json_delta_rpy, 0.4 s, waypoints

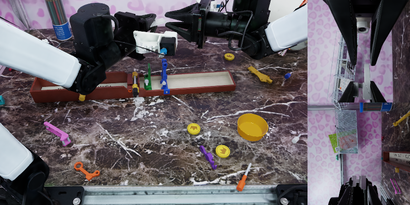R 358 8 232, 34 94 -5, -5 -3 -100, 21. L 350 55 232, 81 -59 -1, -5 -6 -100, 23. Camera -219 45 540, 70 1 -72, 0 -100 -2

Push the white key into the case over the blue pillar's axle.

{"right": {"position": {"x": -1.9, "y": -15.3, "z": -4.9}, "rotation": {"roll": -0.5, "pitch": 0.6, "yaw": -1.3}, "grip": 0.22}, "left": {"position": {"x": 6.0, "y": 9.0, "z": -1.7}, "rotation": {"roll": 0.4, "pitch": 0.4, "yaw": 3.6}, "grip": 0.18}}
